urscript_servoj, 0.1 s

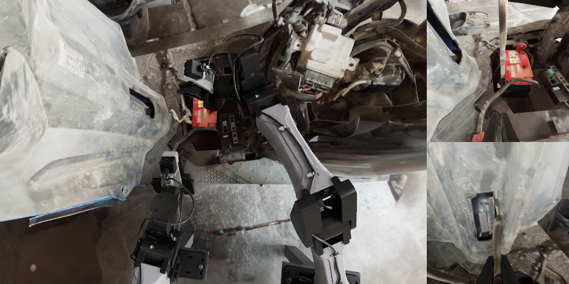R joints 29 139 119 -15 -58 -31, 457 212 179, -4 96 -29, 100 4 0, 9. L joints -7 48 9 14 -9 -5, 288 212 104, 90 7 -44, 8 -100 0, 5. Camera 236 71 785, 16 8 -98, 12 -99 -6
servoj([0.5137, 2.4252, 2.0848, -0.2620, -1.0183, -0.5483]) # right
rq_move(230) # right
servoj([-0.1147, 0.8360, 0.1486, 0.2357, -0.1650, -0.0910]) # left
rq_move(240) # left

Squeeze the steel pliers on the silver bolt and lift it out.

servoj([0.5138, 2.4028, 2.1085, -0.2345, -1.0665, -0.5587]) # right
rq_move(255) # right
rq_move(239) # left
